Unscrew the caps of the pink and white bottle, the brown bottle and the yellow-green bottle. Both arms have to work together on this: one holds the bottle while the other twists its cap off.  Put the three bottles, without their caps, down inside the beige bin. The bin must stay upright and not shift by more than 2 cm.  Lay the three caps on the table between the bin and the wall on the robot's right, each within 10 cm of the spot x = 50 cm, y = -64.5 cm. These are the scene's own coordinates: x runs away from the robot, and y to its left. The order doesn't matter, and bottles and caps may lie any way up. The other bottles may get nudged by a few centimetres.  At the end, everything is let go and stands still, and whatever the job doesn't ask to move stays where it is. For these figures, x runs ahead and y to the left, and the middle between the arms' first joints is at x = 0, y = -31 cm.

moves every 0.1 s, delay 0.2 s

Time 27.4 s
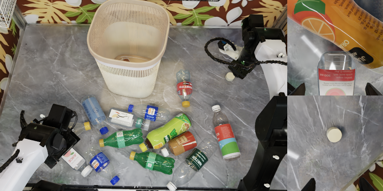C566 R592697371518597517571476566054 L432712300487599511565500576079

R489497502505508508531 L502516507502501500500
R480493498509514513516 L501512506
R472490493512518518500 L501511503500501500500
R462480484515521523500 L501507502
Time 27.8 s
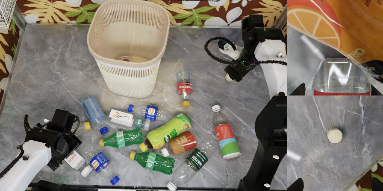C566 R591698371516597517574477563085 L432721299486599510564501577079

R455466482519524526500 L501504502
R448460480520524529500 L501502502500501500492
R443461478520524532500 L501501502500501500492
R443466476517523534500 L501502502500501500491
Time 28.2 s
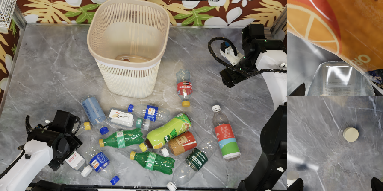C566 R584697363503597522589488544085 L432723300486599510564501577078

R444468475516522535500 L500501501
R444467476515520536500 L500501501500501500494
R444465476515519537500
R445463476514517539500 L500501500500500500460
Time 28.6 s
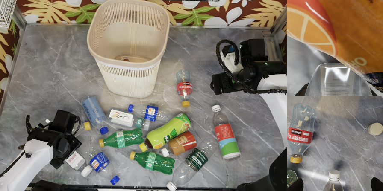C566 R569690352484592536597509521085 L432723300487599510564501577067

R446462476514515540500 L500501499500500500460
R447461476513513540500 L500501499500500500460
R447460475513511540500 L500501499500500500460
R448457475513508541500 L499494494497500500460
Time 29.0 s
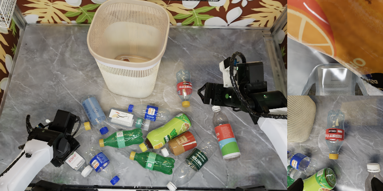C566 R557685342466581548594535507085 L432723300487599510565501576052

R450456475513507542500 L498486489495500501490
R453454476512505543500 L498475487494504501490
R454452475512503543500 L499465488494507501490
R457451475511501543500 L507454495497509500490
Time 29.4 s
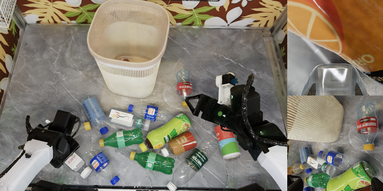C566 R541679329445560559574567501085 L432722298486599508565503576052

R460449474511500543500 L514450498499509499490
R465449476509500543500 L529445509502506498490
R469448476508500543500 L539442519504503496490
R473453478506499539500 L547444527505497495490
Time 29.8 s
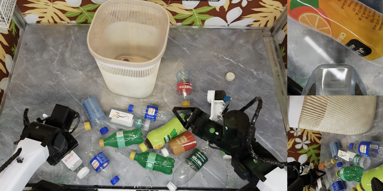C566 R528673318428536560547588504085 L434709300487599510571503570052

R475457478505498536500 L550447531506491494490
R479465485504498528500 L551451532506487494490
R481473490504498522500 L551453533507484494490
R486478497504500516500 L551454535508482493490
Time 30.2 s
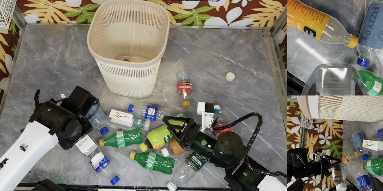C566 R519670311420517557523597504085 L448694309491598516575496566052

R489483498504500511500 L550455535508481493490
R495480498505500510500 L547459533508483492490
R498476498506500510500 L544463531508485492490
R500476498507500509500 L532472522506489494490
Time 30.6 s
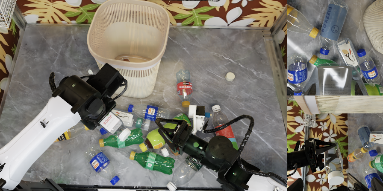C566 R512671309417512555514599500085 L470678323496597525564483575052

R500478497506500508500 L523478516505492495490
R500479497506500508500 L511486507503494497490
R500479497506500508500 L504491502502496498490
R500481497506500507500 L502493499501498499490
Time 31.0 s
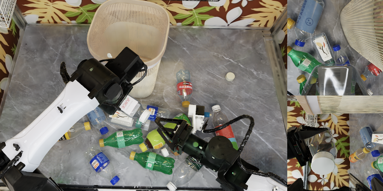C566 R512671310417510555512599500085 L481671331500595531556475579052

R500485497505500506500 L502494500
R501489498503500504500 L502494500
R501494499 L503493501
R500498500 L502494501
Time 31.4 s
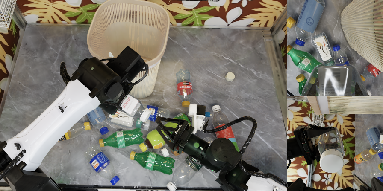C566 R512667309417504555507600504085 L481670331499595531555475580052

L502496500
R500502500
R500503500
R500503500
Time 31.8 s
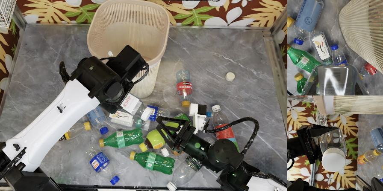C566 R512665309417501556505600506085 L481669331500595532554473580052

R500503500
R500503500
R500503500
R500503500
R500503500
R495498503501499501500
R490492506502499502500
R484491511502499502500
R480485514503499503500
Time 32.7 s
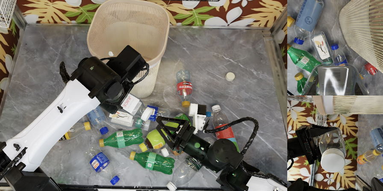C566 R512666309417502555506600505085 L482668331500595532554474580052

R480475514505499506500
R481472512506499507500
R485475509506499506500
R487477508505499505500
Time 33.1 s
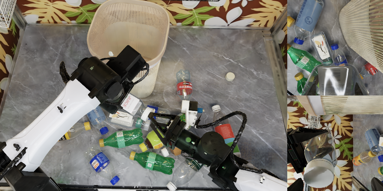C566 R507669313417507555509600502085 L482668331500595532554474580051

R490479505504499505493
R493480503504499505493
R495481501504499505488
R495481501504499504492
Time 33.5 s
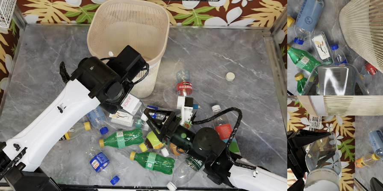C566 R504668316417505555509600503081 L482668331500595532554474580051

R495482501504499504488
R495482501504499504492
R496486501503499504488
R497491500502499502492
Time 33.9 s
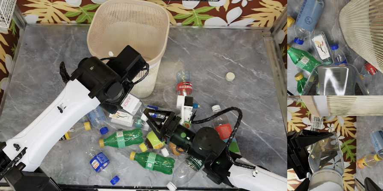C566 R504667316417504555508600504067 L482668331500595532554474580051

R498496500501499501460
R499498500501500500460
R499499500501500500461
R499499500501500500462
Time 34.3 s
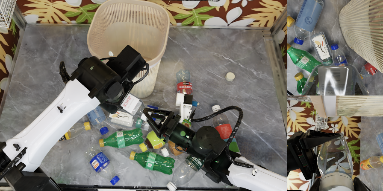C566 R503664316417500555505600506039 L481668331500595532554473580052

R499499500501500500462
hold
R499499500509500495490
R499499500517500489490
